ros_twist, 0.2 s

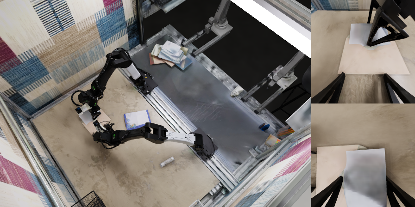R 417 -325 20, 49 8 -87, 2 -100 -8, 91. L 430 -190 13, 5 -82 -57, -100 -6 0, 85. Camera 485 467 1491, -28 -35 -89, -77 63 0

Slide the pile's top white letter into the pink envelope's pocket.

right_twist: {linear: {x: -0.001, y: 0.034, z: 0.010}, angular: {x: 0.28, y: -0.01, z: 0.01}}
right_gripper: {position: 0.087}
left_twist: {linear: {x: 0.000, y: 0.000, z: 0.000}, angular: {x: 0.00, y: 0.00, z: 0.00}}
left_gripper: {position: 0.085}
